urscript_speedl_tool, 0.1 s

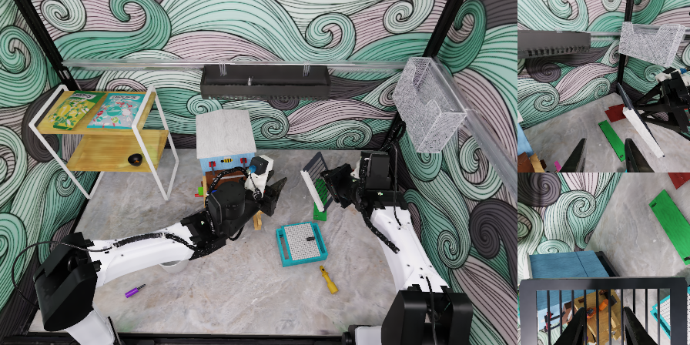R 187 642 519, -37 57 73, 44 80 -40, 34. L 44 577 472, 64 7 77, 77 -3 -64, 36. Camera 885, 0 76 65, 100 0 0

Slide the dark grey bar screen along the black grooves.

speedl(in_tool([-0.063, -0.092, 0.011, 0.21, -0.17, 0.30]), a=5) # right
rq_move(255) # right
speedl(in_tool([-0.047, 0.067, -0.007, 0.16, 0.21, -0.30]), a=5) # left
rq_move(156) # left
